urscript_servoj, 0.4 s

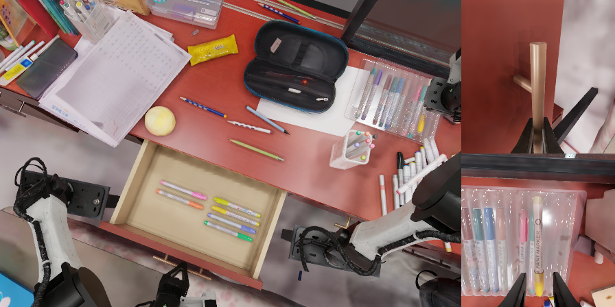R joints -23 111 83 -52 -1 -16, 370 -484 229, 17 -5 -98, -12 -99 3, 28. L joints -130 145 86 -58 -37 -40, -125 21 68, 70 -10 -71, -70 11 -71, 9. Camera 28 -74 1027, 17 3 -99, 20 -98 0
servoj([-0.4038, 1.9349, 1.4529, -0.9137, -0.0222, -0.2851]) # right
rq_move(180) # right
servoj([-2.2620, 2.5307, 1.4968, -1.0172, -0.6462, -0.6997]) # left
rq_move(230) # left

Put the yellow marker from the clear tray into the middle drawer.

servoj([-0.4205, 1.9303, 1.4295, -0.8948, -0.0562, -0.3044]) # right
rq_move(179) # right
rq_move(255) # left
